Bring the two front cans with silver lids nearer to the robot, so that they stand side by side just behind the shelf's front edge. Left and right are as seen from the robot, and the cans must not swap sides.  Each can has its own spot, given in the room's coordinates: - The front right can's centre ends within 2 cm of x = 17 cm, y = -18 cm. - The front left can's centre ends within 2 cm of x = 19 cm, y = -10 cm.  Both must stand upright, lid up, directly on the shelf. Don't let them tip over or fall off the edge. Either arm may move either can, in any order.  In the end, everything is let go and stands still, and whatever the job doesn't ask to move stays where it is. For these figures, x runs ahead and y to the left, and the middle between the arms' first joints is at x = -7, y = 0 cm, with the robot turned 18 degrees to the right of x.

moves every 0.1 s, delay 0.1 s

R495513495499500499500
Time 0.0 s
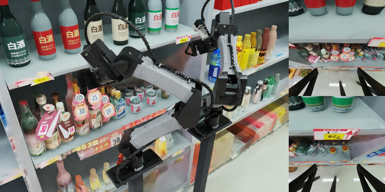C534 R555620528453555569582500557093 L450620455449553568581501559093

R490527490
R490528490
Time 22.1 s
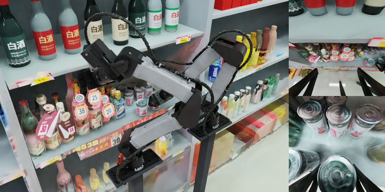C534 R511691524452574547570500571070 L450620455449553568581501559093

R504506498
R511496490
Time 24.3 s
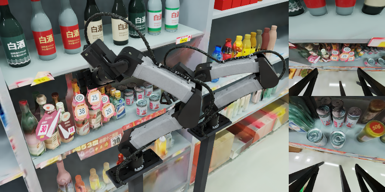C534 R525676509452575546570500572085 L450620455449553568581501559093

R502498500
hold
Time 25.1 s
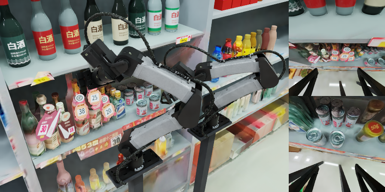C534 R526675509453575547570500571085 L450620455449553568581501559093

hold
hold
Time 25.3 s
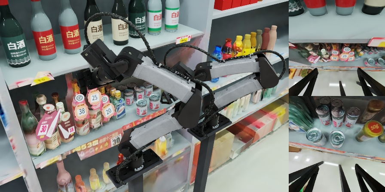C534 R526676509453575547570500571085 L450620455449553568581501559093

hold
hold
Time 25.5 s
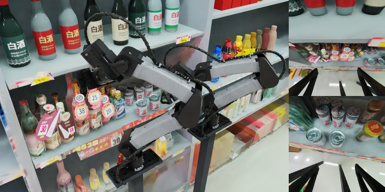C534 R526676509453575547570500571085 L450620455449553568581501559093

hold
hold
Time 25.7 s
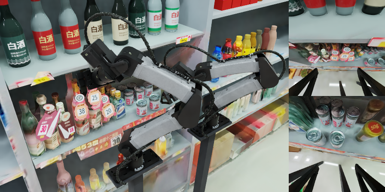C534 R526676509453575546570500571085 L450620455449553568581501559093

hold
hold
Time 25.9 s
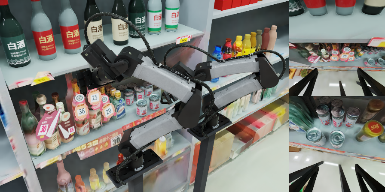C534 R526676509453575546570500571085 L450620455449553568581501559093

done
